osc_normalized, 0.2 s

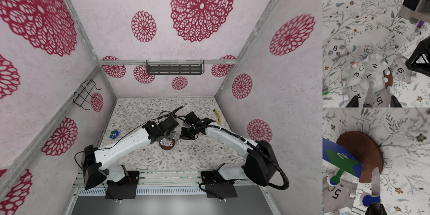R 231 -87 111, 3 44 -90, -9 -89 -44, 8. L 234 8 204, 46 -31 -84, -54 -84 2, 37. Camera -56 59 799, 64 0 -77, 0 -100 0

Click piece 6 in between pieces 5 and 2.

[0.000, 0.000, 0.000, 0.000, 0.000, 0.000, 1.00, 0.000, 0.000, 0.000, -0.006, -0.002, 0.001, 0.23]
